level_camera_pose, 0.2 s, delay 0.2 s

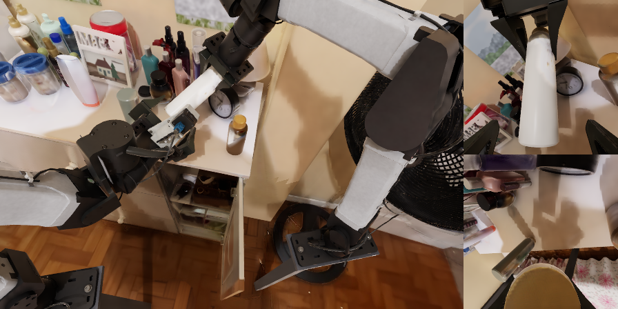R -15 346 447, -44 88 17, 72 46 -52, 46. L -85 376 356, 38 9 92, 69 64 -35, 91. Camera 557, 8 82 57, 100 -9 0
R496587362456588517572546448046 L479594339538509592569564465091

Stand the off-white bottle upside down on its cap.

R496587362456588517572546448000 L482595349539510592567565465092
